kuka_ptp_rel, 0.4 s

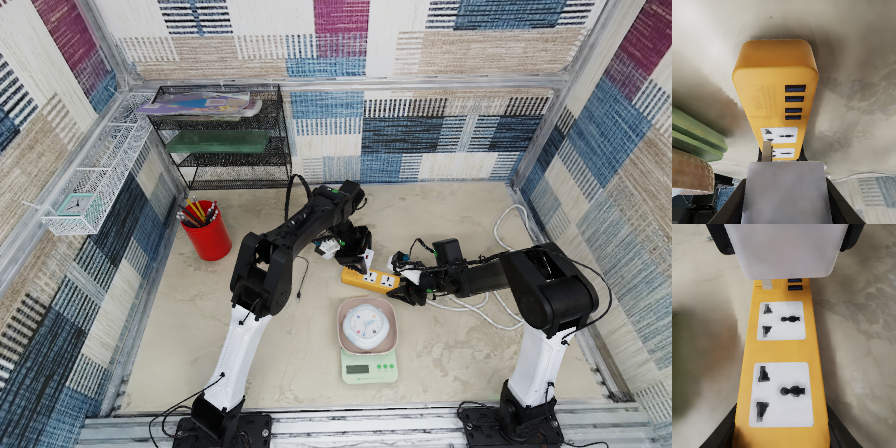R joints 15 110 44 12 -42 -40, 344 -99 17, 26 76 -59, 94 -34 -3, 50. L joints -32 136 122 -68 28 -104, 377 -20 88, -16 -46 -87, 94 -33 0, 50. Camera -140 62 875, 64 -1 -77, -3 -100 -1

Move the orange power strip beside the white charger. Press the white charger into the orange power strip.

R: PTP_REL {A1 -0.06, A2 0.16, A3 0.29, A4 0.29, A5 -0.43, A6 -0.44}
R: GRIP(33.7)
L: PTP_REL {A1 0.04, A2 -0.25, A3 -0.51, A4 0.35, A5 0.04, A6 0.14}
L: GRIP(33.9)
